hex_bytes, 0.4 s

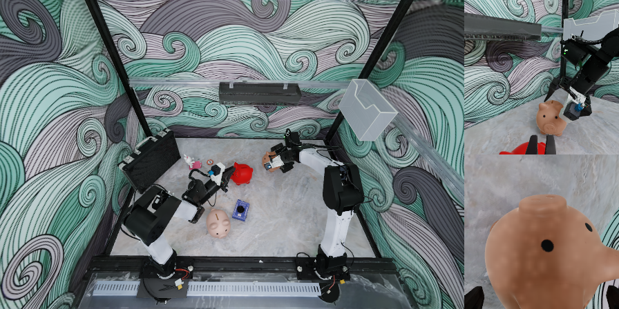R 256 778 649, -21 83 52, -45 -56 70, 98. L 12 654 485, 70 -16 69, 70 0 -71, 5. Camera 868, 1 75 66, 100 -2 0

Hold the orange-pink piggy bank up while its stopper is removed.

8047FC7FC800800800000800800800800800800F24
